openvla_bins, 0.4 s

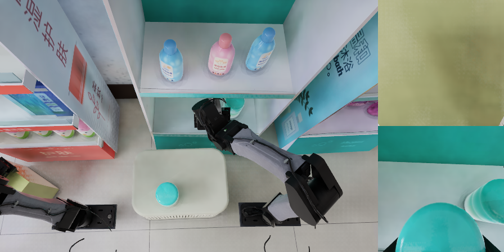R 75 -53 916, -4 -40 91, 100 -4 3, 74. L -649 189 917, 1 35 94, 51 -81 29, 68. Camera 955, 3 -34 -94

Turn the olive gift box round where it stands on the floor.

128 128 128 128 128 128 161 131 127 122 133 106 74 143
